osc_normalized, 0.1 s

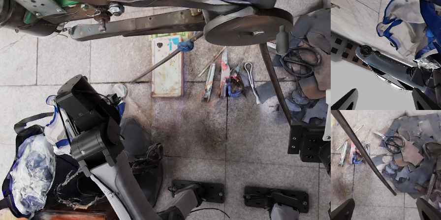R 276 -173 309, 49 2 -87, 1 -100 -2, 92. L 291 418 374, 3 90 -43, -89 -17 -42, 80. Camera 300 -1 855, 1 30 -96, 0 -96 -30

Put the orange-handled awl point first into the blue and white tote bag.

[0.000, 0.000, 0.000, 0.000, 0.000, 0.000, -1.00, 0.038, -0.103, -0.048, -0.043, -0.018, -0.064, -0.75]
